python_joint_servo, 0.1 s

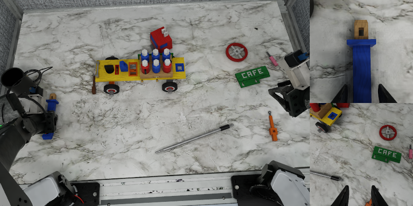R joints -25 55 56 -63 -33 -46, 235 -309 213, 58 33 -74, 50 -87 0, 32. L joints 26 74 26 -16 13 23, 252 386 23, 49 -1 -87, -1 -100 1, 43. Camera -24 27 790, 38 -1 -93, -5 -100 -1
right.servo_j([-0.433, 0.961, 0.979, -1.096, -0.584, -0.801])
right.gripper.move(0.032)
left.servo_j([0.456, 1.283, 0.456, -0.276, 0.224, 0.402])
left.gripper.move(0.043)

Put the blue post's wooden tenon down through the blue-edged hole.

right.gripper.move(0.033)
left.servo_j([0.442, 1.313, 0.452, -0.210, 0.214, 0.383])
